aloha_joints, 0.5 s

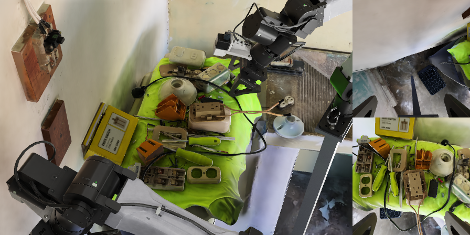R joints 50 76 68 -47 14 17, 247 -160 195, 52 27 -81, 48 -88 1, 92. L joints 12 76 98 -85 7 10, 271 442 297, 45 -2 -89, 1 -100 3, 92. Camera -142 705 1092, 36 -56 -74, -84 -54 0
[0.216, 1.330, 1.708, -1.483, 0.126, 0.176, 1.00, 0.874, 1.325, 1.181, -0.819, 0.237, 0.298, 1.00]

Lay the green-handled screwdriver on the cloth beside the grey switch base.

[0.216, 1.330, 1.708, -1.483, 0.126, 0.176, 1.00, 0.961, 1.420, 1.176, -0.667, 0.282, 0.330, 1.00]
